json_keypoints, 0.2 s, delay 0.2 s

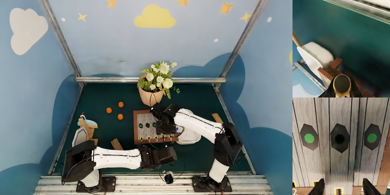R 255 -63 112, 13 -1 -99, 8 -100 2, 60. L 122 -67 100, 39 -48 -79, -14 81 -57, 19. Camera -125 58 890, 64 -1 -77, 0 -100 2
{"right": {"points": [240.1, -62.1, 231.0, 252.1, -23.1, 111.2, 258.8, -103.3, 112.8]}, "left": {"points": [76.0, -9.6, 194.0, 119.8, -51.8, 88.7, 125.1, -83.1, 110.6]}}

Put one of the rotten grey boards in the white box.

{"right": {"points": [240.5, -61.5, 218.2, 251.2, -19.7, 99.1, 258.0, -100.7, 99.0]}, "left": {"points": [76.0, -9.6, 194.0, 121.0, -59.2, 93.9, 123.8, -75.6, 105.4]}}
